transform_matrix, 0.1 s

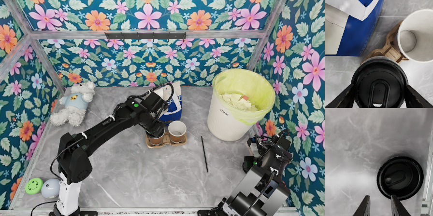R 197 -458 68, 24 2 -97, 1 -100 -2, 31. L 357 -30 156, 30 -24 -92, -64 -77 -1, 71. Camera -113 -57 895, 62 -1 -78, -1 -100 0
right matrix: 0.970 0.009 0.244 0.197 0.004 -1.000 0.018 -0.458 0.245 -0.017 -0.969 0.068; gripper: 0.031
left matrix: 0.706 -0.641 0.301 0.357 -0.593 -0.767 -0.244 -0.030 0.388 -0.006 -0.922 0.156; gripper: 0.071

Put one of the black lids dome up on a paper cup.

right matrix: 0.970 0.008 0.245 0.197 0.004 -1.000 0.018 -0.458 0.245 -0.016 -0.969 0.068; gripper: 0.030
left matrix: 0.707 -0.637 0.306 0.359 -0.588 -0.771 -0.246 -0.033 0.393 -0.006 -0.919 0.154; gripper: 0.067
